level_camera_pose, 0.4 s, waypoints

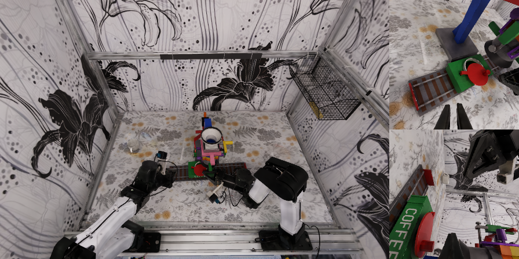R 43 790 392, -91 7 40, -9 -100 -3, 0. L -100 764 389, 52 56 65, 85 -34 -40, 9. Camera 897, -1 77 64, 100 1 0
R511697348409507540491400497000 L475691347552556565585466460009

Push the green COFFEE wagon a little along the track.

R512706347410519538483402507000 L478700350538564567588452496000
